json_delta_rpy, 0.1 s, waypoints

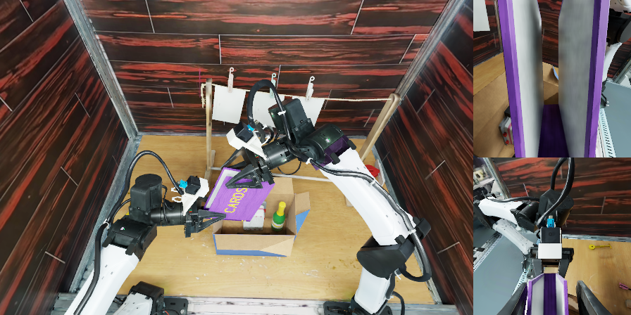R 222 80 423, -30 90 -32, 95 25 -20, 52. L 190 105 309, 19 -96 -20, -96 -23 19, 32. Camera -101 53 893, 63 2 -78, 3 -100 0

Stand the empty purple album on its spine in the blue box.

{"right": {"position": {"x": -0.7, "y": -1.5, "z": 2.0}, "rotation": {"roll": 0.1, "pitch": -0.9, "yaw": -1.2}, "grip": 0.32}, "left": {"position": {"x": 0.3, "y": 0.2, "z": -0.3}, "rotation": {"roll": 0.1, "pitch": 0.2, "yaw": 0.0}, "grip": 0.24}}
